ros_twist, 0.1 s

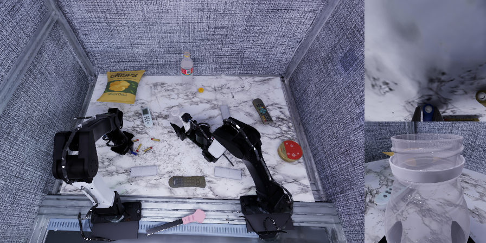R 392 43 68, 74 67 -5, 67 -74 0, 53. L 268 271 18, -11 -20 -97, 87 -49 0, 9. Camera -100 20 882, 51 0 -86, -5 -100 -3

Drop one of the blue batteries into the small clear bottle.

right_twist: {linear: {x: 0.000, y: 0.000, z: 0.000}, angular: {x: 0.00, y: 0.00, z: 0.00}}
right_gripper: {position: 0.043}
left_twist: {linear: {x: 0.001, y: -0.001, z: 0.096}, angular: {x: 0.00, y: 0.00, z: 0.00}}
left_gripper: {position: 0.000}
